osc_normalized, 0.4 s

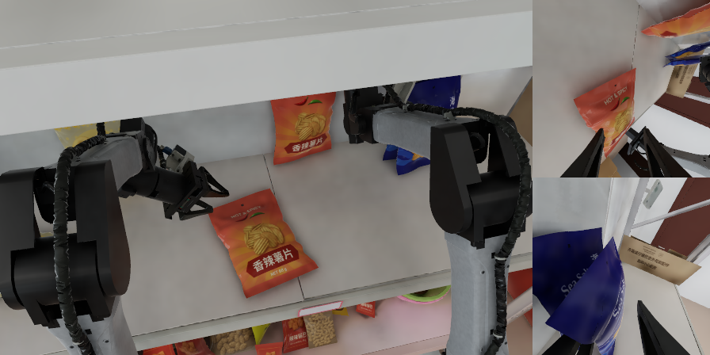R 528 -317 166, 36 -91 -20, -87 -41 28, 48. L 380 133 93, 15 -72 -68, 15 -66 74, 50. Camera -63 69 682, 64 -5 -76, -8 -100 0

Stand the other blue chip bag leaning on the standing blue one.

[-0.213, 0.185, 0.045, 0.000, -0.002, 0.326, -0.05, 0.000, 0.000, 0.000, 0.000, 0.000, 0.000, -0.09]
